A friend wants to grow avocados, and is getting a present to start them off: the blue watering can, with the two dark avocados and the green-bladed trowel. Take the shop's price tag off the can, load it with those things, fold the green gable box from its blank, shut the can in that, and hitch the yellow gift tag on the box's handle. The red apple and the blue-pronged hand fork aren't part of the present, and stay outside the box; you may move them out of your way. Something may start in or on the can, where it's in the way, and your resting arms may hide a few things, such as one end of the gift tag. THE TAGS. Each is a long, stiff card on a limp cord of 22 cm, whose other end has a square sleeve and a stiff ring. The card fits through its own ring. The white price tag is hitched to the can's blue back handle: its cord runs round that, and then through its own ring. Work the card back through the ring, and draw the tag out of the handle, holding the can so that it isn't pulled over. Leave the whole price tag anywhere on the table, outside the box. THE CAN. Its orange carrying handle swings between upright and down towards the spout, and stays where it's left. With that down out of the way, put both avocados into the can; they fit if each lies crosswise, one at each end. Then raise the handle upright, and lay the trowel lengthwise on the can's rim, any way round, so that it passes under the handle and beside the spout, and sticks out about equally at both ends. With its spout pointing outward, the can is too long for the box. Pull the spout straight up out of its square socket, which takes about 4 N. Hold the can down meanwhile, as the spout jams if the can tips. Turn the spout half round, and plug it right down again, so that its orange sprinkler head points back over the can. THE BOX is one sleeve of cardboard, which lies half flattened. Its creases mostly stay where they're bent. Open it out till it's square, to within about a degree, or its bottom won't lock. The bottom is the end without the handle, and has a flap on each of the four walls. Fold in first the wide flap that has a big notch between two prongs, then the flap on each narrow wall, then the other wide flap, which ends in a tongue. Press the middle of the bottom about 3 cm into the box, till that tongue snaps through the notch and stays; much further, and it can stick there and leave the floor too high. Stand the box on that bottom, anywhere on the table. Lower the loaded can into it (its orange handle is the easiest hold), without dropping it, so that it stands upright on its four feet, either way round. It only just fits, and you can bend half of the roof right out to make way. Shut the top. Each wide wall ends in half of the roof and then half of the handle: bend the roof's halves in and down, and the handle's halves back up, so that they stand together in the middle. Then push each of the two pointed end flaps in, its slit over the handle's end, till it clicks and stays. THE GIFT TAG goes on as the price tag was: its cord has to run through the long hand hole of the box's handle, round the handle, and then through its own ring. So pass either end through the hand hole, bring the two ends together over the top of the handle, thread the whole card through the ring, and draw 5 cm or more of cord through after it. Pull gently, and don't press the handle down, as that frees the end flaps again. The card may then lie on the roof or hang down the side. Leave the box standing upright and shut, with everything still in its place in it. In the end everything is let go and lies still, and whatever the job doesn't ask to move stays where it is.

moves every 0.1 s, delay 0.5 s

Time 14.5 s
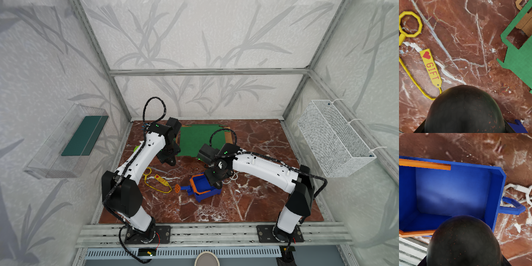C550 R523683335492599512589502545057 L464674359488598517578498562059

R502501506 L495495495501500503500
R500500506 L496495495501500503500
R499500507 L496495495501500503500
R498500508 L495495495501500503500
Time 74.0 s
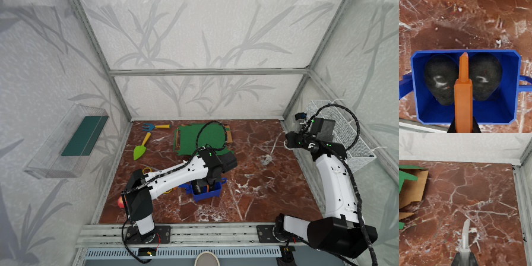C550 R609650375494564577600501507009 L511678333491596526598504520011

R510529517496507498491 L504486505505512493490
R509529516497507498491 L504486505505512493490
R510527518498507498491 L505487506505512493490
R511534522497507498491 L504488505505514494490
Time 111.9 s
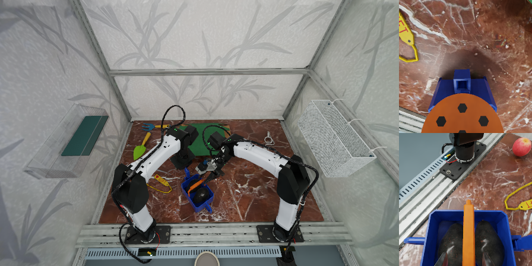C550 R506676329435560454442499581032 L485681349501600500582499557014

R522488537504520501500 L503496503500519499490
R520489536504518502500 L504496504501519499490
R516493540503516506500 L505496505501519499490
R511495543503514509500 L506497505501519499490
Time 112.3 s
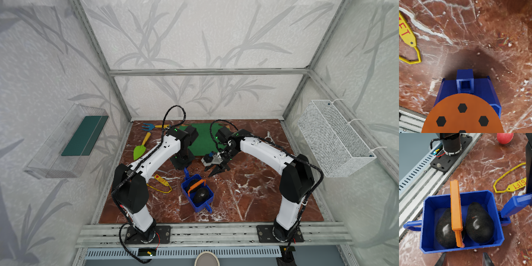C550 R513674337431562461452502588032 L484681348500600499586500552014

R509500545503512512500 L507497505501519499490
R503498535502508512500 L506498505501515499490
R498502532500504514500 L507498505501515499490
R493501529500502516500 L507498505501514499490
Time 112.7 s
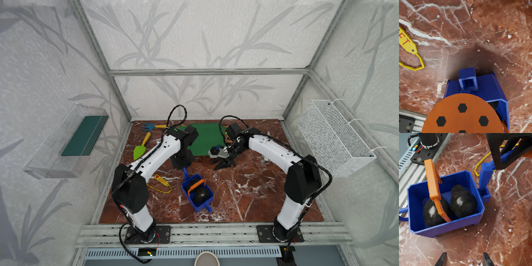C550 R520675347427563474469503595032 L484681348500600499593501537014

R492501529500501518500 L508498505501514499490
R494498527501500517500 L508498504501513499490
R495493524502500516500 L507498504501511499490
R495488518503500514500 L507498504501509499490
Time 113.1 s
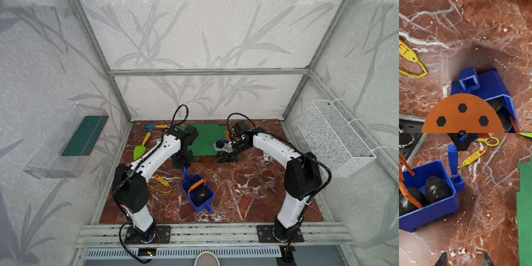C550 R525679358422560483480501598032 L485681349499600499598501522014

R495482514505500511500 L508498505501514499490
R496479511505500510500 L509498505501520499490
R497481509504500508500 L511498504501526499490
R498482508503500507500 L511498503501528499490
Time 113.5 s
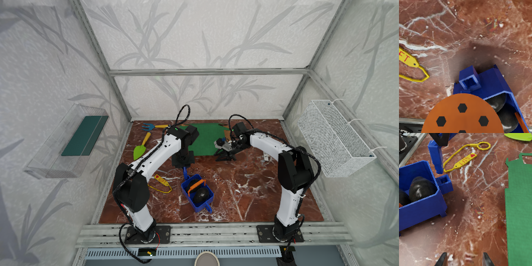C550 R524686365416551482482505598032 L485681349499600499600501509014

R498483507503500506500 L511497503501530499490
R499483507503500506500 L510498503501530499490
R499483508503500506500 L510498503501531499490
R499483508503500506500 L510498503501531499490
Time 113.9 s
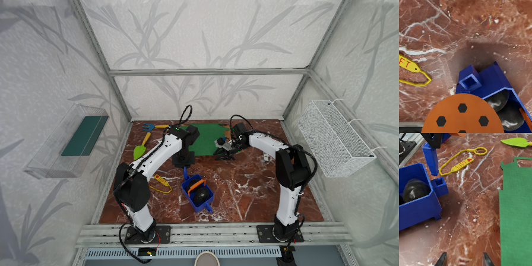C550 R523686367414547482481502598032 L486681350499600499600501495014

R499483508503500506500 L511498503501531499490
R499483508503500506500 L511498503502531498490
R499483508503500506500 L510498502502531498490
R499483508502500506500 L510498501502531498490
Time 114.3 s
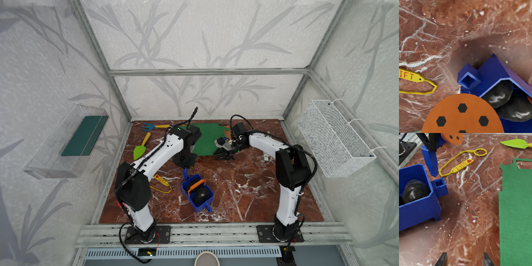C550 R523686367414547482481502598032 L489681349498600499595501468014

R499483508502501506500 L509498502501522498490
R499483507502501506500 L508498503501514498490
R499483507502501506500 L507498504501508498490
R499483507502500506500 L507498504501505498490
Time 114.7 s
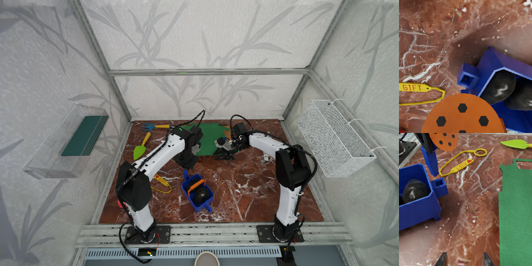C550 R523686367414547482481502598032 L490681349498600499584501445014

R499483507502500506500 L507498504501503498490
R499483507502501506500 L507498504
R499483507502501506500 L507498504
R499483507502501506500 L507498504
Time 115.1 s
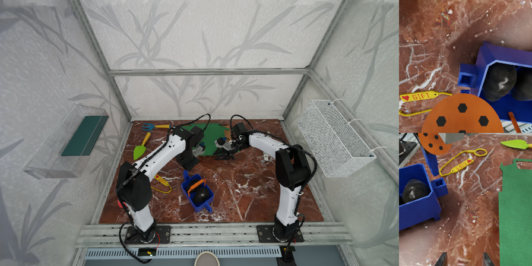C550 R523686367414547482481502598032 L491681348498600499571501430014

R499483507502501506500 L507498504
R499483507502501506500 L506498503
R499483507502501506500 L505499502
R499483507502501506500 L504499502
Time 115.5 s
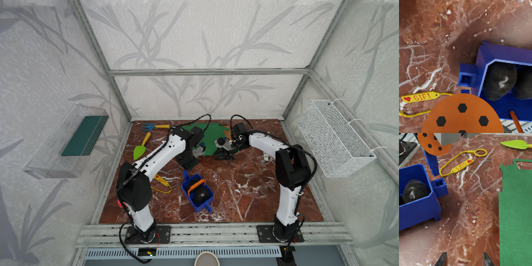C550 R523686367413547482481502598032 L492681348498600499570501428014

R499483507502500506500 L503500502
R499485506502500505500 L503500502
R499486505502500504500 L502500501
R499486505502500504500 L502500501
R499487505502500504500 L502500501
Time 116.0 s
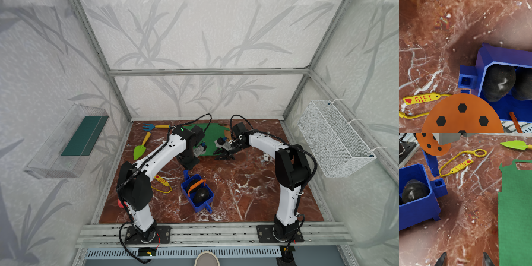C550 R523686367413546482481501598032 L492680349498600500569501428014

R499486505502500504500 L502500501
R499487505502500504500 L502500501
R499487505502500504500 L502500501
R499487505502500503500 L502500501
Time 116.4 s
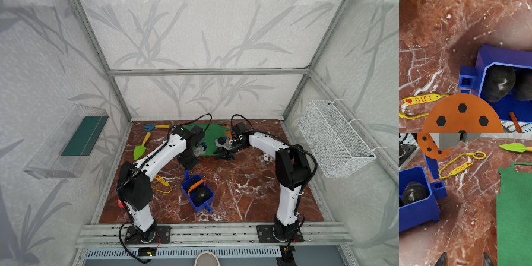C550 R523685368413545482481501598032 L492680349498600500569501427014

R499487505502500503500 L502500501
R499487505502500503500
R499487505502500503500
R499487505502500503500
R499489504502500503500
R500491503501500503500
R500492503501500503500
R500492503
R500492503
R500492503
R500492503
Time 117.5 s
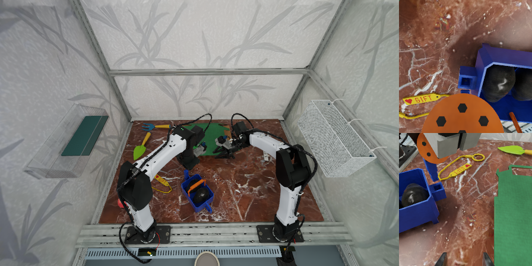C550 R522684368412545483481500598032 L493680349499600500569501427014

R500493503
R500493503
R500493503
R499493502
R499493502
R499494502
R499494502
R499494502
R499494502 L501500499501508500490
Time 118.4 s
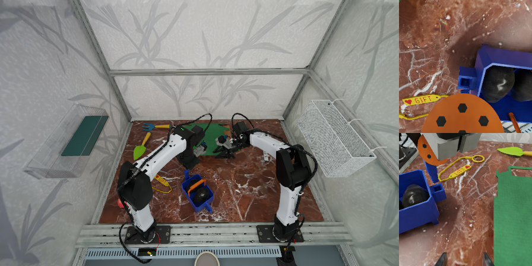C550 R523683368412544483481500598032 L493680349499600500569501427014

R499494502 L502500497501516501490
R499494502 L502500496501523501490
R500495502 L501500496500527501490
R500496502 L500500496500528501490
R500497502 L499500495501529501490
R500498501 L499500494501530501490
L498500493501530501490
L497500493501530501490
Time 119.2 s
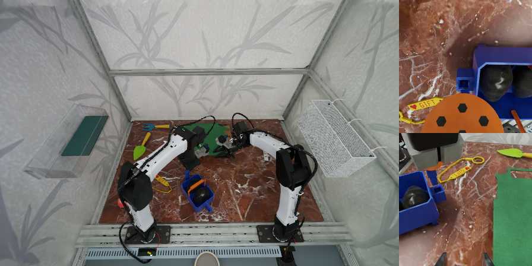C550 R522683368411543483481500598032 L495680348499600500558501418014

L496500492500530501490
L495499491501530501490
L494499491501530501490
L494498490501530501490
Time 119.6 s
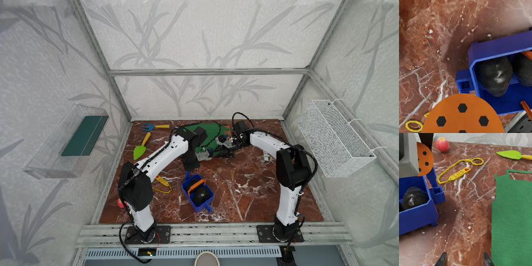C550 R522682369411543483481499598032 L496680347500600501534501406014

L494496491501530501490
L494496491502530501490
L492496491502530501490
L491497491502530501490
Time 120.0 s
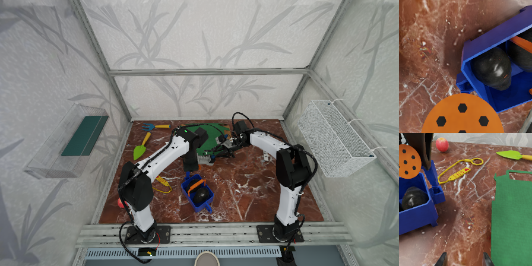C550 R522682369411543483481499598032 L497681346499600501506501400014

L491496491502530500490
L492497491502530500490
L492497491501530501490
L492498492501531501490
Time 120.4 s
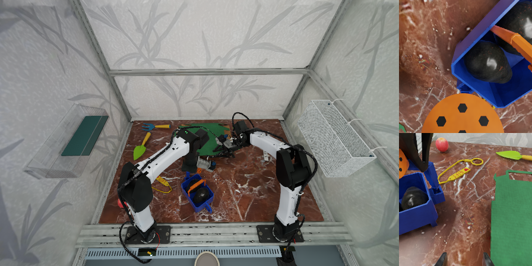C550 R522682369411543483481499598032 L498681344500600501478501402014

L491498492501531501490
L490499491501529501490
L490500492502528501490
L491502493502520501490
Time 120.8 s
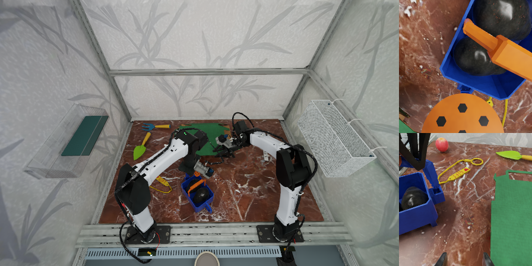C550 R522682369411543483481499598032 L497681342500600502452502412014

L492505494501513501490
L494504495501507501490
L494501496501504500490
L494499496
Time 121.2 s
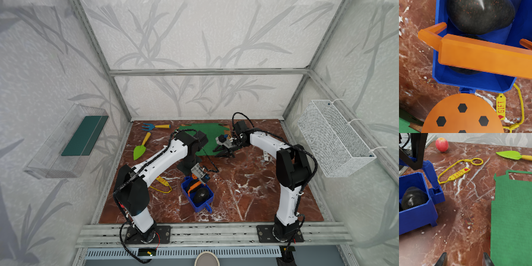C550 R522682369411543483481499598032 L497681340501600501429501429014

L494499496
L494498495
L493498495
L493498494
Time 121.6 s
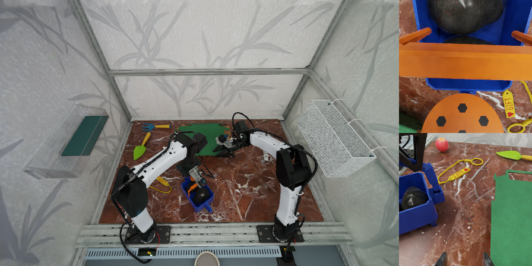C550 R522682369411543483481499598032 L496683339501600502421502439014

L493498494
L493498495
L493498494
L493498495
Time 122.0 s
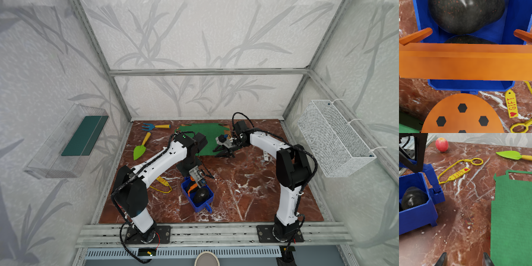C550 R522682369411543483481499598032 L496683340501600502420502440014

L493498494
L493498494
L493498494
L493498494
L493498494
L494498496
L496499498
L497501499
L497501499
L497501499
L497501499
L497501499
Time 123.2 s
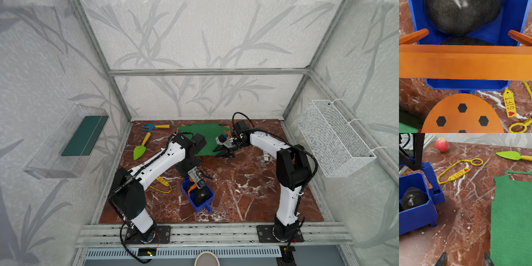C550 R522682369411542483481499598032 L495682338502600503420503441014

L498501499
L498501498
L498501498
L498501498
L498501498
L499501498
L498501499
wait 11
L501501500
L501503499
L501504500
L501504501
L502502502
L503501503
L503502503
